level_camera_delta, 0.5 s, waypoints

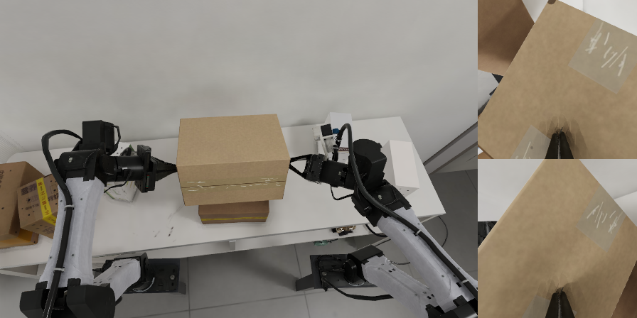R 135 643 328, -89 25 38, 37 88 29, 0. L -147 638 308, 82 50 27, 13 -63 76, 0. Camera 920, 1 89 46, 100 -2 0

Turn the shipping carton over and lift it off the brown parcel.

R493510504549475491500 L522502502548531504500
